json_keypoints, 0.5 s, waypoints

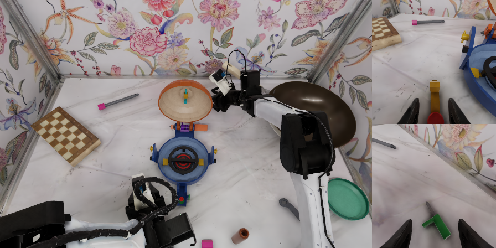R 611 -101 45, 51 72 -47, 82 -58 1, 61. L 235 126 50, 89 28 -35, 30 -95 0, 39. Camera 8 8 696, 58 -1 -81, 0 -100 1
{"right": {"points": [549.2, -187.2, 100.6, 577.9, -77.4, 44.3, 644.0, -124.4, 44.8]}, "left": {"points": [127.8, 92.7, 91.9, 243.8, 98.2, 49.8, 226.2, 154.3, 49.8]}}

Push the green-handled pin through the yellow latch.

{"right": {"points": [551.2, -192.7, 90.9, 575.7, -82.0, 33.9, 644.5, -127.2, 35.2]}, "left": {"points": [139.3, 84.9, 92.3, 254.9, 89.9, 48.7, 236.7, 146.7, 47.8]}}
